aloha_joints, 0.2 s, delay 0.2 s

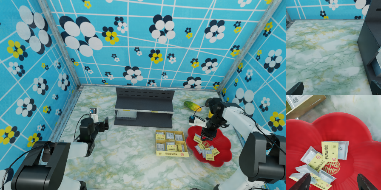R joints -4 101 76 -66 -5 -68, 313 -312 83, -2 8 -100, 90 -44 -5, 65. L joints -1 89 22 43 -2 -2, 388 304 82, 92 2 -40, 3 -100 1, 93. Camera -51 45 797, 67 0 -74, 3 -100 3
[-0.024, 1.550, 0.385, 0.755, -0.039, -0.033, 1.00, -0.065, 1.757, 1.320, -1.150, -0.085, -1.179, 0.70]

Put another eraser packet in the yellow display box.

[-0.024, 1.550, 0.385, 0.755, -0.039, -0.033, 1.00, -0.062, 1.775, 1.322, -1.144, -0.108, -1.182, 0.71]
